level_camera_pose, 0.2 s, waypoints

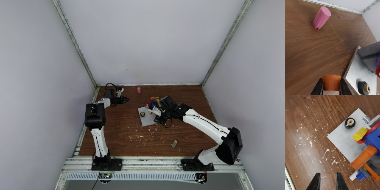R 83 725 382, -48 85 22, 48 5 87, 26. L -154 826 635, 76 48 43, 65 -60 -48, 26. Camera 910, -1 77 64, 100 2 0
R521681345452585522548505587026 L462706409576548543565440452026

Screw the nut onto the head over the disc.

R521681344450584520547507588026 L469703400585545530553431452014
